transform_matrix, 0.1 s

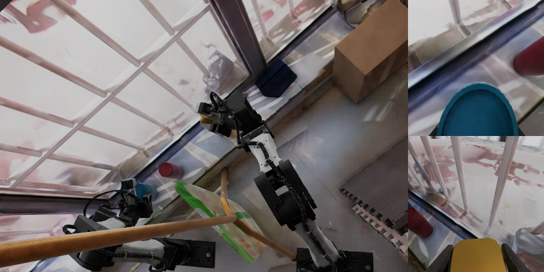R 429 152 212, 23 89 -39, 97 -25 0, 56. L 175 414 68, 61 1 -79, 9 -99 5, 53. Camera 154 -202 1429, 16 28 -95, 4 -96 -28
right matrix: 0.092 0.970 0.227 0.429 0.375 -0.245 0.894 0.152 0.922 0.002 -0.386 0.212; gripper: 0.056
left matrix: 0.786 0.089 0.611 0.175 0.101 -0.995 0.015 0.414 0.609 0.050 -0.791 0.068; gripper: 0.053

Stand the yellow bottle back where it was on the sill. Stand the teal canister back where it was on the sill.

right matrix: -0.043 0.976 0.215 0.437 0.298 -0.193 0.935 0.162 0.954 0.104 -0.282 0.226; gripper: 0.042
left matrix: 0.794 0.082 0.603 0.174 0.072 -0.997 0.040 0.412 0.604 0.012 -0.797 0.065; gripper: 0.036
